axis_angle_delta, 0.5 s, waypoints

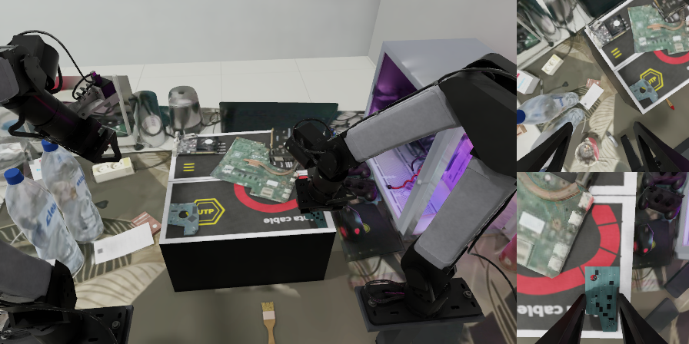R 241 -168 225, 34 0 -94, 1 -100 0, 44. L 292 274 386, 38 -26 -89, -57 -82 0, 86. Camera -266 8 820, 73 -7 -68, -9 -100 0

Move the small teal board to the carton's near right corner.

right position: 0.3 0.3 1.1; rotation: 0.65 -0.75 0.13 2.6; gripper: 7.2
left position: 0.0 0.0 0.0; gripper: 8.6
